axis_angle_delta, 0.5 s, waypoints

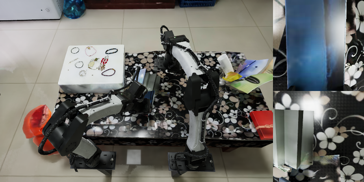R 426 -126 140, 17 5 -98, -12 -99 -7, 94. L 241 -22 71, 24 -49 -84, -13 -87 47, 52. Camera -146 3 852, 54 3 -84, 2 -100 -2

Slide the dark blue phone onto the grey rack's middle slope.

right position: 2.1 2.1 -4.3; rotation: -0.51 0.70 -0.50 5.5
left position: 0.5 -1.8 1.6; rotation: -0.68 -0.56 -0.47 5.5; gripper: 1.0
